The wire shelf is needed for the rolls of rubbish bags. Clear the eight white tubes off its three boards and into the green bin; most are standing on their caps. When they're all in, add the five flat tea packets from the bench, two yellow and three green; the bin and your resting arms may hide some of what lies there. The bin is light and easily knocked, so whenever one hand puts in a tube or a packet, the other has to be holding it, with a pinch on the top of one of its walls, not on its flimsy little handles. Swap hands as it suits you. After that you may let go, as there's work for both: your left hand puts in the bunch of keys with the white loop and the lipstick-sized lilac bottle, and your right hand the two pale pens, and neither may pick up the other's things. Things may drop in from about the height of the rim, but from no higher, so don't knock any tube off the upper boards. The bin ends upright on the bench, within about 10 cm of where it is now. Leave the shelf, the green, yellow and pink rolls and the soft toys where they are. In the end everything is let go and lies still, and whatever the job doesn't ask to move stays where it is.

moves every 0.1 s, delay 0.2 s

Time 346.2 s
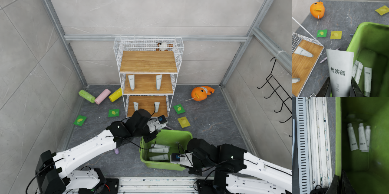C550 R539683299447584512507490599003 L516670339564565540539518409027

L499532475487516511490
L499529477488514510490
L499528479488514510490
L498527481488512510490
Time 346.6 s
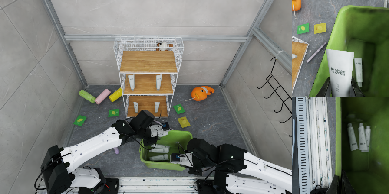C550 R539683299447584512507490599003 L517678332562576521519511402027

L498525483489510509490
L498523486490508508490
L498523487490507507490
L498522488490506507490
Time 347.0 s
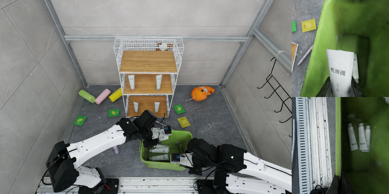C550 R539683299447584512507490599003 L518682329559580512510507401027

L498522488490506507490
L498520489491505506490
L497517490492504505490
L496514490492503505490
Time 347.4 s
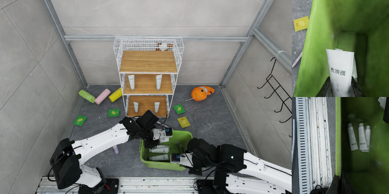C550 R539683299447584512507490599003 L518685328556583506505504400027

L496513491493502505529
L496513491493502505529
L496514491493501504524
L496513492493501504500
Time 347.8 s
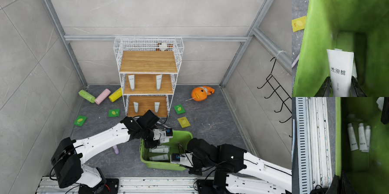C550 R539683299447584512507490599003 L518686328555583504503503400042

L496509494495501503500
L497506496497500502500
L498503498
L499502499
